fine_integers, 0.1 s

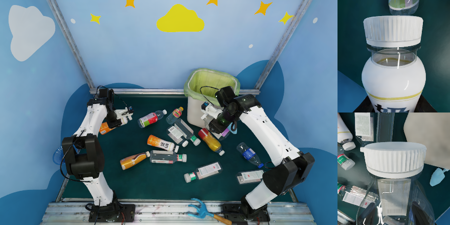R 327 -175 229, 26 13 -96, 70 -70 10, 49. L 416 337 142, 32 -3 -95, -85 -44 -28, 41. Camera -107 61 862, 64 -1 -77, -1 -100 1
32734,-17518,22929,-28502,-12032,-4587,4937,41556,33712,14151,-25076,15709,-4346,4068

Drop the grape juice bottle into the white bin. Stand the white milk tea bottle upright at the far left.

33865,-18729,28749,-28205,-10648,-7139,4572,44127,34930,16548,-25029,13349,-6637,3692
